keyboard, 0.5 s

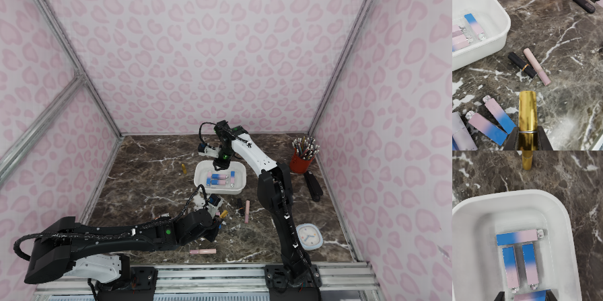R -33 762 542, -33 94 8, 22 -1 98, 36. L -23 749 285, 57 64 51, 77 -19 -61, 17. Camera 885, 0 77 64, 100 -1 0

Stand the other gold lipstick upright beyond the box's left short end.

R> d19 r49 s29 k1 e9 l1 L> a38 r25 w45 k11 q11 l5 x17
